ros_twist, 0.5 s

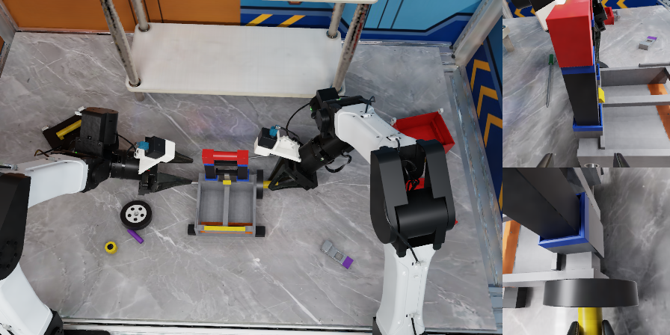R 334 -99 38, -26 68 -69, 94 0 -35, 16. L 334 81 85, 6 -95 -30, -99 -3 -10, 41. Camera -43 -40 890, 43 -1 -90, 2 -100 2

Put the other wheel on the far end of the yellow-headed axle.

right_twist: {linear: {x: -0.001, y: 0.002, z: 0.000}, angular: {x: -0.01, y: 0.00, z: 0.00}}
right_gripper: {position: 0.001}
left_twist: {linear: {x: -0.016, y: 0.109, z: -0.002}, angular: {x: 0.36, y: 0.21, z: 0.20}}
left_gripper: {position: 0.042}
